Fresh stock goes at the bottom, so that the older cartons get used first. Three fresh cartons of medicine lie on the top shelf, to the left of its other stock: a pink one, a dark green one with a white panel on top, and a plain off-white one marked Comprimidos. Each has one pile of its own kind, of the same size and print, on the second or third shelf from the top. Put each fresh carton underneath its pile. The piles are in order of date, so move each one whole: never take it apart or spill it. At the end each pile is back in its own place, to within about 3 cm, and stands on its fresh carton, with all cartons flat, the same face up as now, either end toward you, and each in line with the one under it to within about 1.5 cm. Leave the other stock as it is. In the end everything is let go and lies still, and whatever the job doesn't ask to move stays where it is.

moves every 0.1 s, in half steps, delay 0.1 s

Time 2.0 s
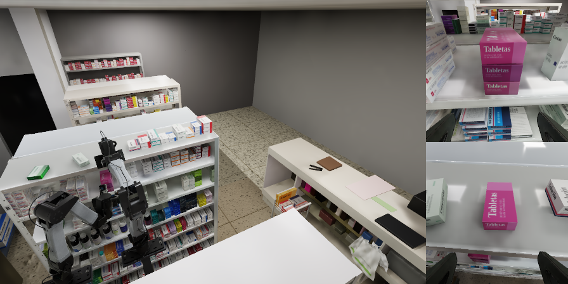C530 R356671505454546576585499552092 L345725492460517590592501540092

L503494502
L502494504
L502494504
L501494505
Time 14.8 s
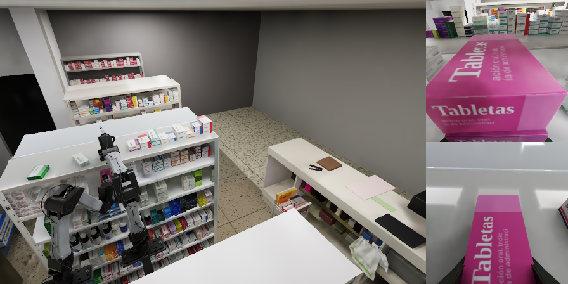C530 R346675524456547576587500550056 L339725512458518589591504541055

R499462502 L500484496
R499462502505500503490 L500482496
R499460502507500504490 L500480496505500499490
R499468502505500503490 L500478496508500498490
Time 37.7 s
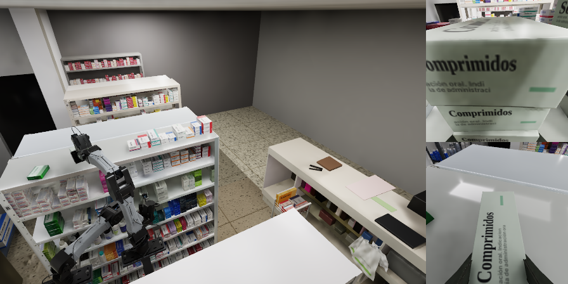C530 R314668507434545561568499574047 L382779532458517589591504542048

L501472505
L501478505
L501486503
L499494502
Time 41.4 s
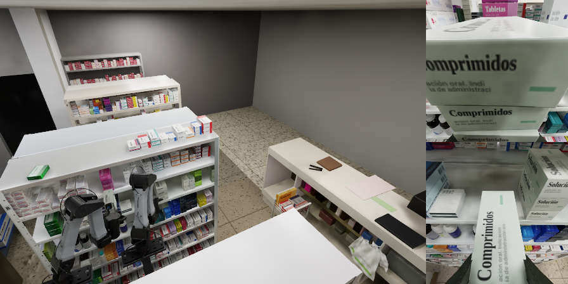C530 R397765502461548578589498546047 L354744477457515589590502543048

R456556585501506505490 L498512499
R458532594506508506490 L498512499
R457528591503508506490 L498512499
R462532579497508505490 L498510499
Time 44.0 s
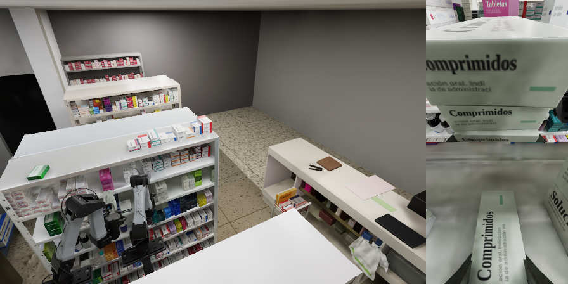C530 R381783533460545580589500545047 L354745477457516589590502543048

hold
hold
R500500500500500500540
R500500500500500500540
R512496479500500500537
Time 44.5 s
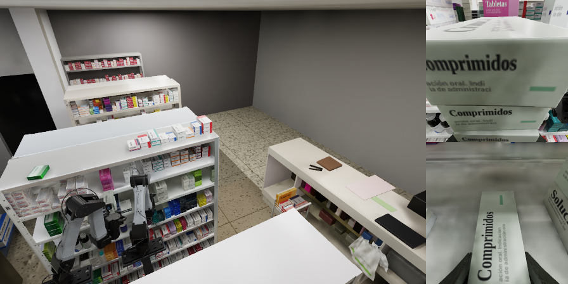C530 R381783532460545580589500545069 L354745477457516589590502543048

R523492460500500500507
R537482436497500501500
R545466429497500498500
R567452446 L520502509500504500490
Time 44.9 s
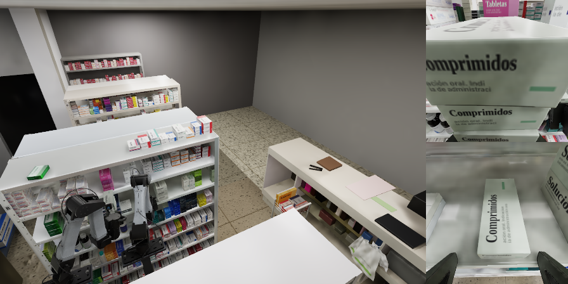C530 R385783523461548578590501544091 L354745477457516589590502543048

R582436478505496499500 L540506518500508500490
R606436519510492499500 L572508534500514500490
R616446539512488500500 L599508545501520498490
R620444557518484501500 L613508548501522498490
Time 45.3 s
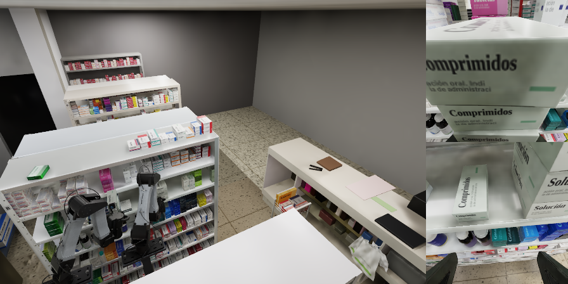C530 R402780517466554577592505538091 L359747480460516590591503540048

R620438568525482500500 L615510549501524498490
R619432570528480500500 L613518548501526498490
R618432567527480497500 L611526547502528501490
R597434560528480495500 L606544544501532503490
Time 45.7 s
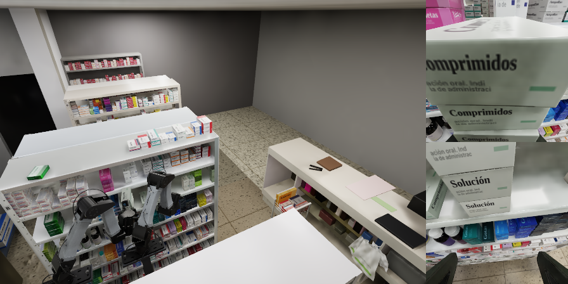C530 R425779524464554577592508537091 L376750488470516594595501530048

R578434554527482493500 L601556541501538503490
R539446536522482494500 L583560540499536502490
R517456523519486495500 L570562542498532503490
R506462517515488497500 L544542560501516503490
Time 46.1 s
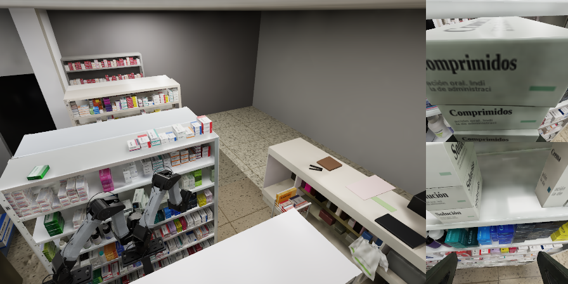C530 R436775530461549578591505542091 L389761495485517597599502515048

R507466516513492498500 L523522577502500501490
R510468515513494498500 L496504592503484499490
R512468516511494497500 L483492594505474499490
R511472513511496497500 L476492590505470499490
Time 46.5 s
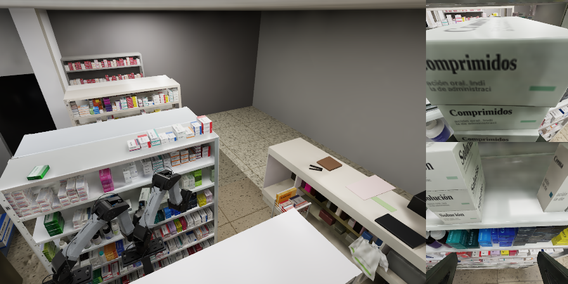C530 R436773530459547578590504544091 L392767507485518597599503515048

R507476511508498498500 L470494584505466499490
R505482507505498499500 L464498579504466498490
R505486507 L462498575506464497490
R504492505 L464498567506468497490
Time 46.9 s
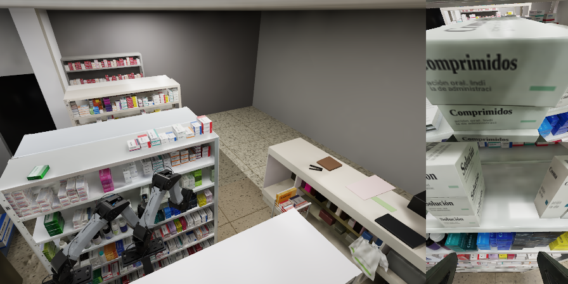C530 R436771531458545579589502546091 L388769521470518594595505529048

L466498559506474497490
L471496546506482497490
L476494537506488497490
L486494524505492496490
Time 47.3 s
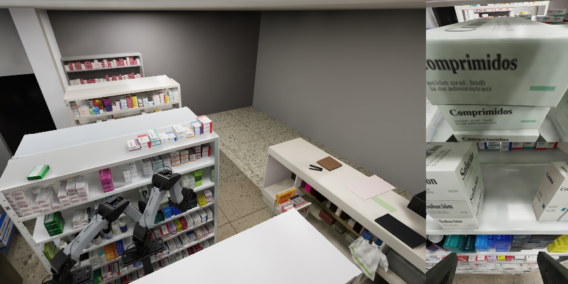C530 R437770532458544579589501546091 L383770530460517590592505540048

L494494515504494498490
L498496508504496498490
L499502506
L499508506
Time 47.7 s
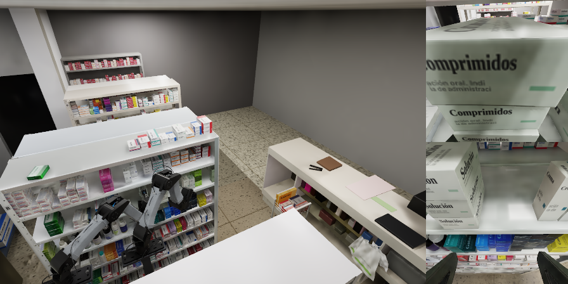C530 R437770532458545579589502546091 L382771532459517589591504541048

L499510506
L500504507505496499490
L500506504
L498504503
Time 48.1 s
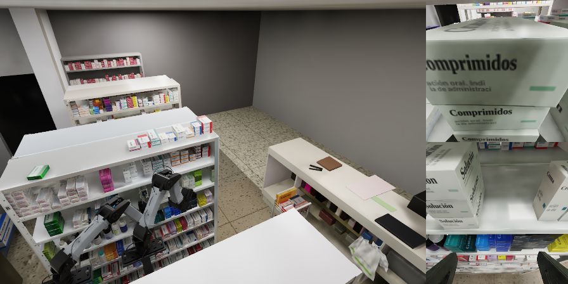C530 R437770532458545579589502546091 L382773532458517589591503542048

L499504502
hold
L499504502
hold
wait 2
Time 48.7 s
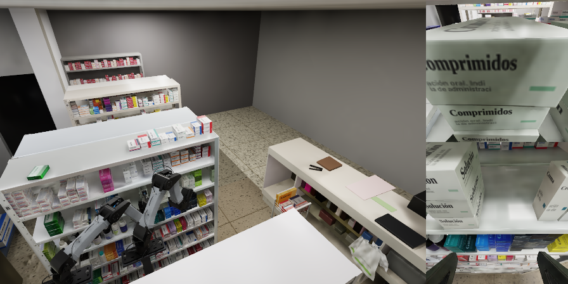C530 R437770532458545579589502546091 L382773533458516589591503542048

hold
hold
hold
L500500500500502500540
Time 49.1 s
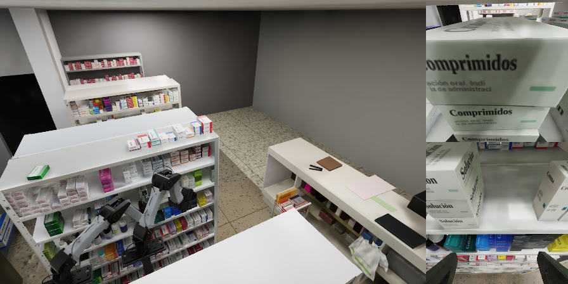C530 R437770532458545579589502546091 L382773533457516589590502543048

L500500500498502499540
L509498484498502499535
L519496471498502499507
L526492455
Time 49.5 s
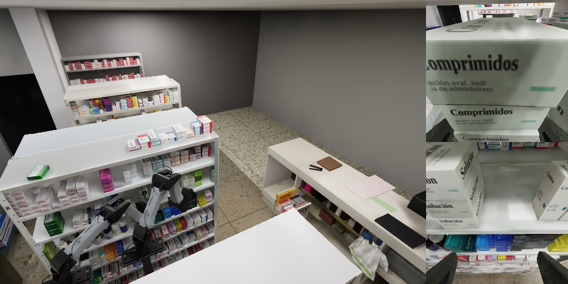C530 R437770532458545579589502546091 L382774532457516589590503543089

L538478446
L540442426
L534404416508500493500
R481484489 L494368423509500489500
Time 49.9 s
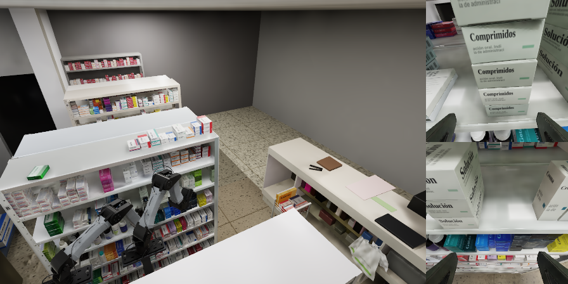C530 R437770532458545579589502546091 L384778521457520588590510542091

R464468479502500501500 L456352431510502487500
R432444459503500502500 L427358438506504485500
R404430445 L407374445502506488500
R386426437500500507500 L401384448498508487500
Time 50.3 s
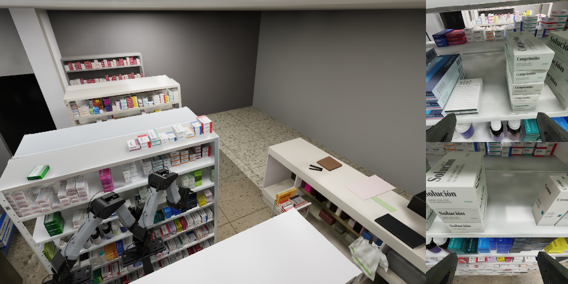C530 R432763528459543581589498545091 L377761508458520589591507541091

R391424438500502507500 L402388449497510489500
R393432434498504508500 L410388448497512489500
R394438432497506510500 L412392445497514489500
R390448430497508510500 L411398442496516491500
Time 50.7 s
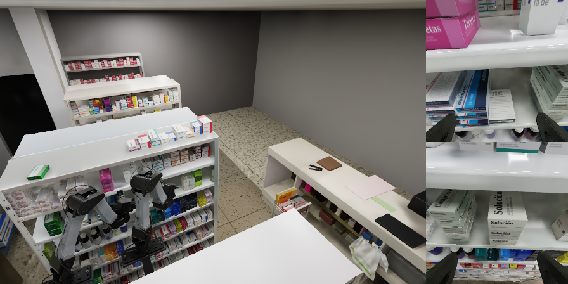C530 R413747519457539582588496548091 L358745499459525588591505541091

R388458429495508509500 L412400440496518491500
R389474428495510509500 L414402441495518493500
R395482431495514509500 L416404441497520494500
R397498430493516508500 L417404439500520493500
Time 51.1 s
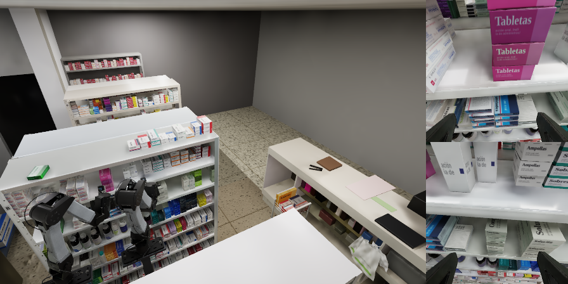C530 R391735508453534581586496551091 L340729489462531587592504539091

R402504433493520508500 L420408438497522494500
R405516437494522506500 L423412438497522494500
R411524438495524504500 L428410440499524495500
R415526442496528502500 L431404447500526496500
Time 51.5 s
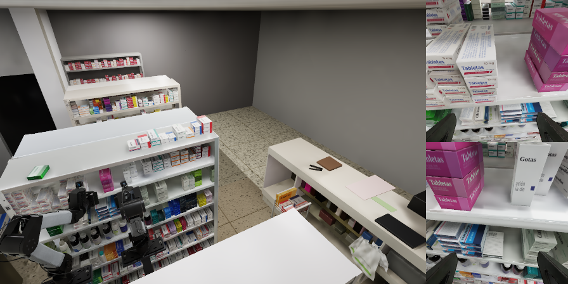C530 R366731495447530580583499555091 L320717478463538585592504538091

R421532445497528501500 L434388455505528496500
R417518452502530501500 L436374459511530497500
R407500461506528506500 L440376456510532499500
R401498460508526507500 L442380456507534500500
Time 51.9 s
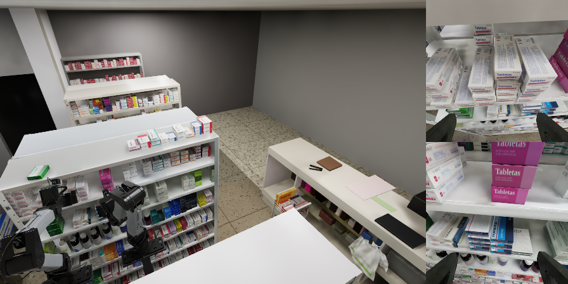C530 R346735483449531580584498554091 L301705468465545583592501538091

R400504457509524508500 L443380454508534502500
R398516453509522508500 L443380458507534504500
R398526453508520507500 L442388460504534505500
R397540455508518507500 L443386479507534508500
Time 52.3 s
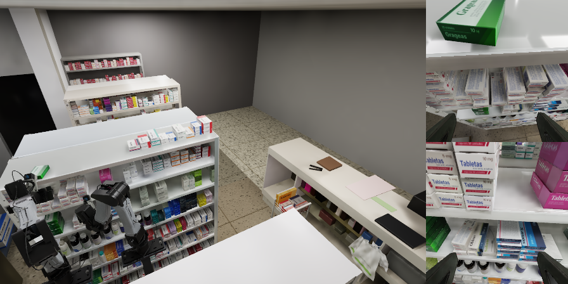C530 R325735474452527583586498551091 L284689457471549582594498535091

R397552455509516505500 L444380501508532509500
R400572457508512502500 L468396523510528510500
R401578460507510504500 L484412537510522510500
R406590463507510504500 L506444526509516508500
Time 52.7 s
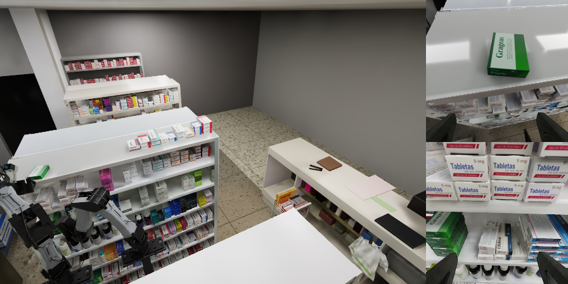C530 R304743466454522586588498548091 L271675457478549584596498526091

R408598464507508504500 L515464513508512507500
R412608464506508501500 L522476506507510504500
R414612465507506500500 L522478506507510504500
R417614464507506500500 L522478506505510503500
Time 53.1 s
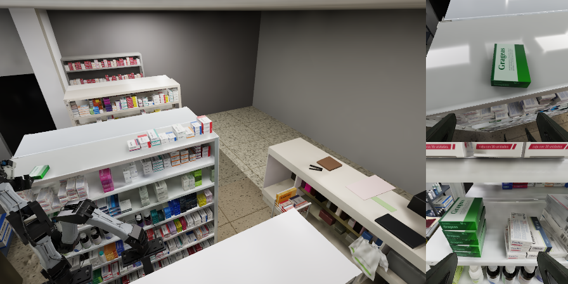C530 R286757460455518587589500546091 L269672459479548585597499525091

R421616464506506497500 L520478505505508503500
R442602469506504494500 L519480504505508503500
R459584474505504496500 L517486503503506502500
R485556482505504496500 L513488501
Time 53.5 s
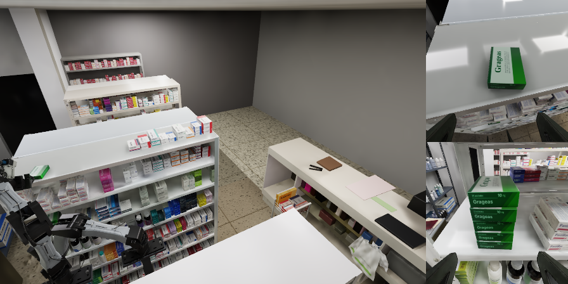C530 R270771456455515588589501545091 L271670459481547586598499522091

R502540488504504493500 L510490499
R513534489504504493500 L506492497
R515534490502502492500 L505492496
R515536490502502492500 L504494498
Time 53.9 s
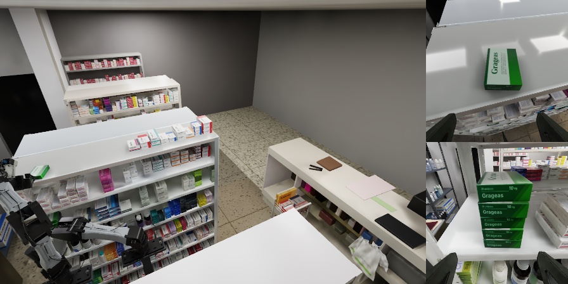C530 R268773456456514589590502544091 L272670460482546587598500521091

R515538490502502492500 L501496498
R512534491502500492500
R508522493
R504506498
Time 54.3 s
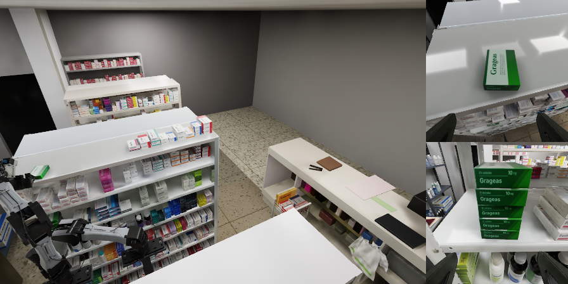C530 R270777454457515589590498544091 L272669459482546587598500520091

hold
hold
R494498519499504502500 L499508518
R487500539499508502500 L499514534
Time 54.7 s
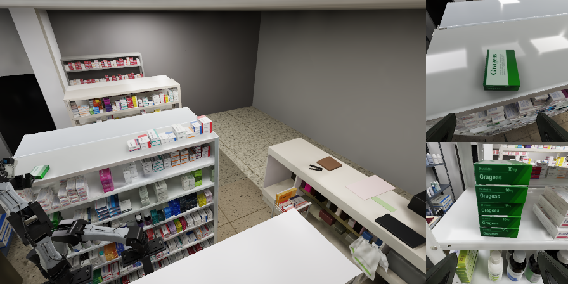C530 R270778454457515589590497544091 L272669460482546587598500520091

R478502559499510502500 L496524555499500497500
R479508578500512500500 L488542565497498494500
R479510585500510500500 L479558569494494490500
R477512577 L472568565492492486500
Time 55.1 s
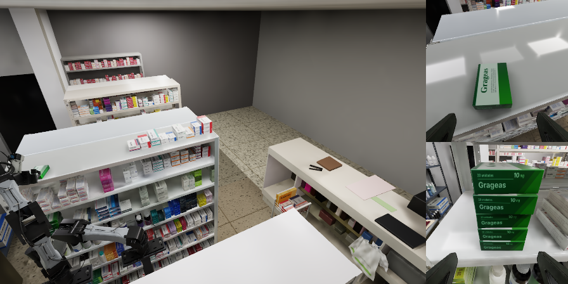C530 R266777461461514591592499539091 L275667468484542590599505516091

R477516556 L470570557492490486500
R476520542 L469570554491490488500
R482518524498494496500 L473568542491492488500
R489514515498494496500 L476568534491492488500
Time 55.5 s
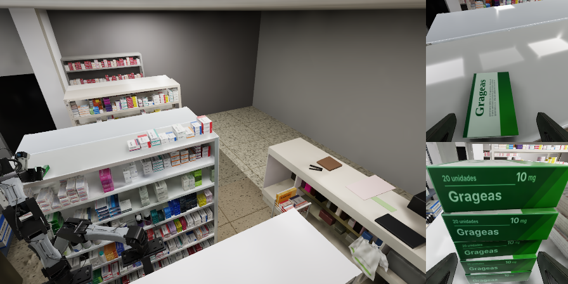C530 R263779470464514592593499536091 L273671478484542589599504516091

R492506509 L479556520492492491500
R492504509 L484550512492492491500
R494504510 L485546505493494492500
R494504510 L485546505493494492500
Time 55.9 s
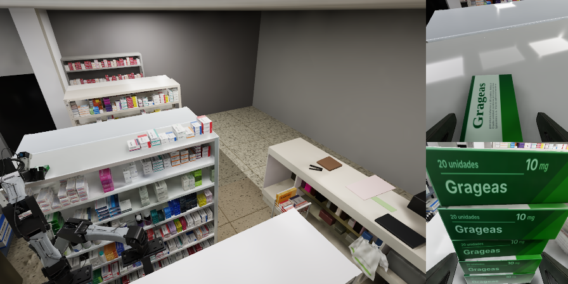C530 R263780470463514592593498537091 L271673481483542589599504517091

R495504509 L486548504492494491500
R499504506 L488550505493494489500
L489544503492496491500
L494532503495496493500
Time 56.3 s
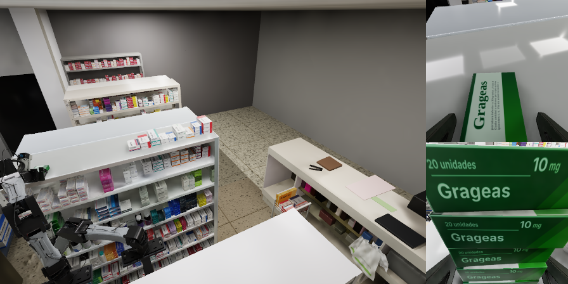C530 R262780471462515591592498539091 L270676481483544588598502518091

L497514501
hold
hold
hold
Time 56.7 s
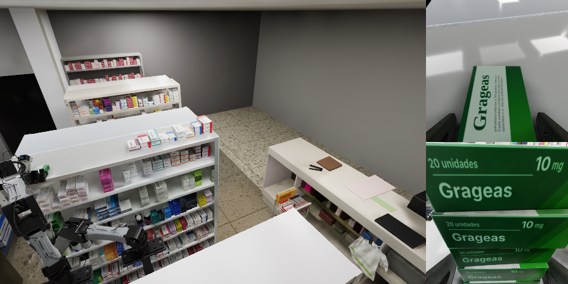C530 R262780471462515591592498539091 L270679481483546587598500520091

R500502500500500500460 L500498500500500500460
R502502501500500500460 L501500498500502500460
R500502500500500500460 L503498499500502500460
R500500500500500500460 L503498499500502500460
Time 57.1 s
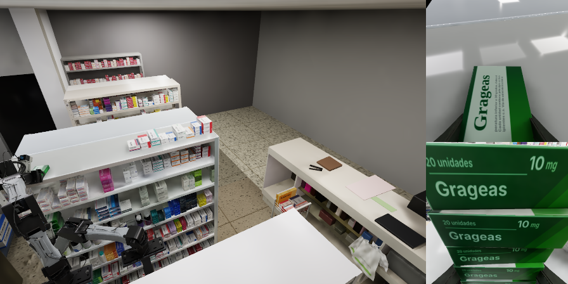C530 R262780471462515591592498539063 L269679481483546587598500520063

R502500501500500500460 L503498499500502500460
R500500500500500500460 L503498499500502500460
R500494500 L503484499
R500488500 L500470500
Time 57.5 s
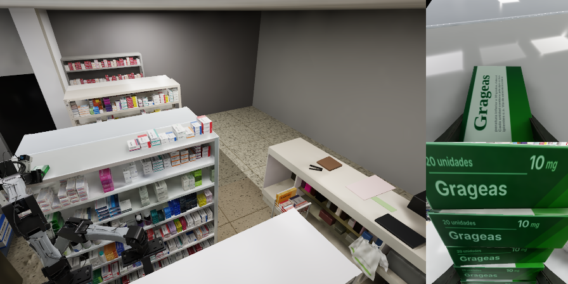C530 R262780471462515591592498539063 L270679481483546587598500520063

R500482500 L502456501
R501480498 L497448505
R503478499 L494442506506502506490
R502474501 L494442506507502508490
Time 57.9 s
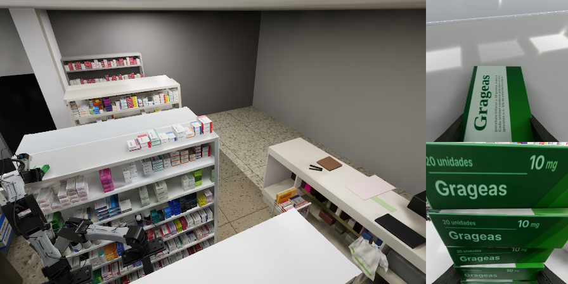C530 R262780471462515591592498539063 L270677481484549586598497520063

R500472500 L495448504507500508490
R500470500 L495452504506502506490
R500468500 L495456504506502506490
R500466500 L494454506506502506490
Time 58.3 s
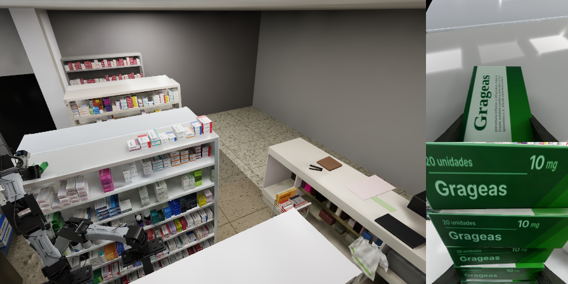C530 R262780471462515591592498539063 L270673481484549586598498520063

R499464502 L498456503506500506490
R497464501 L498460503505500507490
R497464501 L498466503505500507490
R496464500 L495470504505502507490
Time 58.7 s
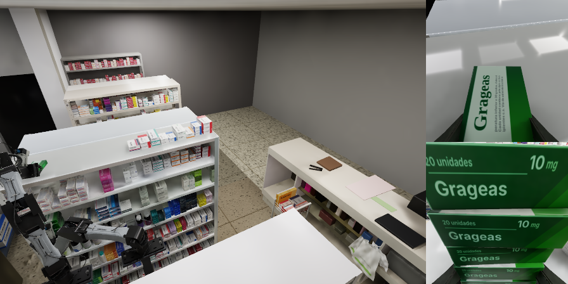C530 R262780471462516591592497539063 L270670481484548586598498520063

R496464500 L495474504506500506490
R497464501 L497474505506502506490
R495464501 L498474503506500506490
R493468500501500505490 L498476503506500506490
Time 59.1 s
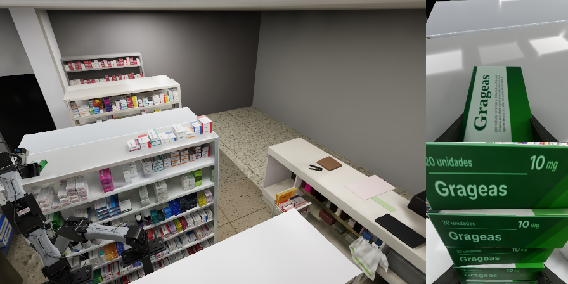C530 R263780471462517591592495539063 L270669481484548586598498520063

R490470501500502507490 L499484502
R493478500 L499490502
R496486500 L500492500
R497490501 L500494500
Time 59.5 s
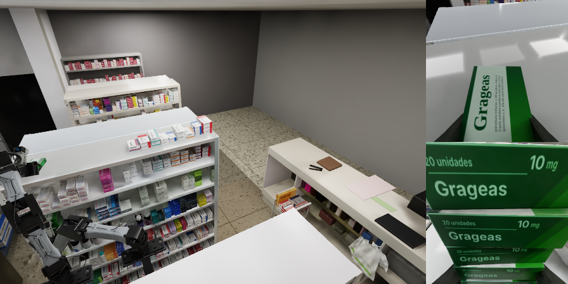C530 R262777471462516591592496539063 L270667481483546587598500520063

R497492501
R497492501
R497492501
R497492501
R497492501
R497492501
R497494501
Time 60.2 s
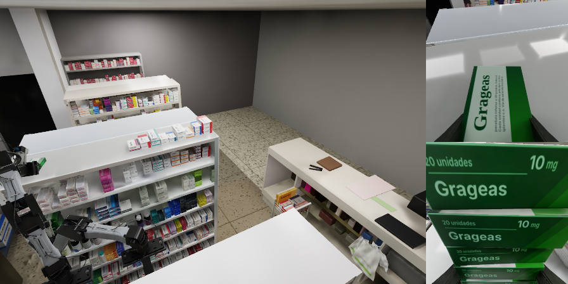C530 R262777471462516591592497539063 L269667481483546587598500520063

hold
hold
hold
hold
